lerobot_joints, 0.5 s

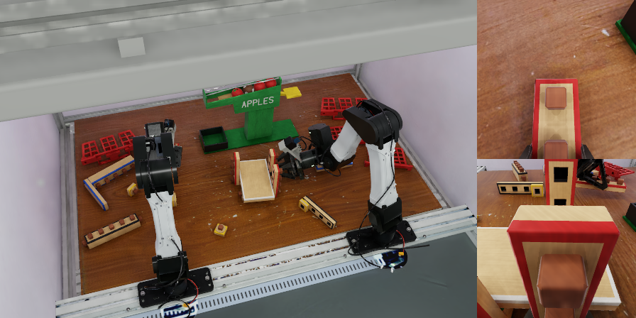R joints 17 113 34 44 -63 -31, 304 -70 48, 13 95 -27, 99 -14 0, 31. L joints -4 108 56 4 12 14, 458 238 38, 65 -26 -72, -38 -92 -1, 31. Camera -598 311 1164, 65 -19 -74, -27 -96 1
{"right_j1.pos": 17.1, "right_j2.pos": 112.6, "right_j3.pos": 34.5, "right_j4.pos": 43.9, "right_j5.pos": -62.7, "right_j6.pos": -30.9, "right_grip.pos": 34, "left_j1.pos": -3.8, "left_j2.pos": 107.8, "left_j3.pos": 56.2, "left_j4.pos": 4.5, "left_j5.pos": 12.4, "left_j6.pos": 13.5, "left_grip.pos": 34}

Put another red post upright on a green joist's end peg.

{"right_j1.pos": 16.8, "right_j2.pos": 112.6, "right_j3.pos": 34.5, "right_j4.pos": 43.8, "right_j5.pos": -62.6, "right_j6.pos": -31.0, "right_grip.pos": 0, "left_j1.pos": -3.8, "left_j2.pos": 105.7, "left_j3.pos": 56.0, "left_j4.pos": 3.6, "left_j5.pos": 12.4, "left_j6.pos": 13.5, "left_grip.pos": 0}
